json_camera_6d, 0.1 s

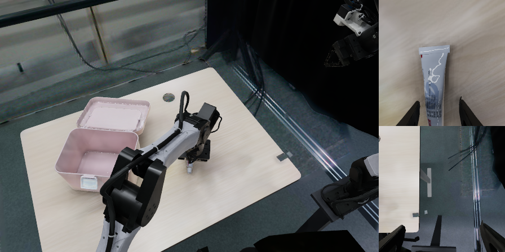R 424 -191 762, -21 19 96, 90 -35 27, 92. L 9 103 919, -4 39 92, 100 8 1, 46. Camera 810, 0 -62 -79
{"right": {"position": [0.424, -0.191, 0.762], "rotation": [-0.387, -0.917, 0.095, 0.897, -0.350, 0.269], "gripper": 0.092}, "left": {"position": [0.009, 0.103, 0.919], "rotation": [0.070, -0.917, 0.393, 0.997, 0.080, 0.007], "gripper": 0.046}}

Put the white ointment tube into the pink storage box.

{"right": {"position": [0.424, -0.191, 0.762], "rotation": [-0.387, -0.917, 0.095, 0.897, -0.350, 0.269], "gripper": 0.092}, "left": {"position": [0.002, 0.116, 0.924], "rotation": [0.067, -0.903, 0.425, 0.996, 0.083, 0.018], "gripper": 0.046}}
